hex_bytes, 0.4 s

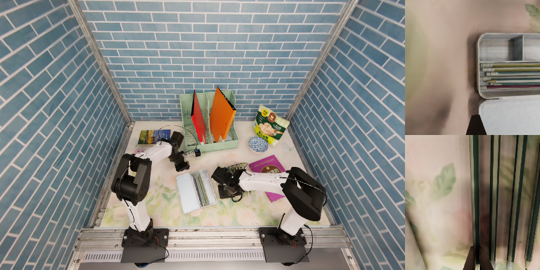R 135 867 321, -3 98 17, 98 0 17, 5. L -73 821 444, 40 92 3, 31 -11 -95, 0. Camera 885, 1 77 64, 100 -1 0

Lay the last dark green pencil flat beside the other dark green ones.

8008008008087F9803CE7800800800800800800FFF
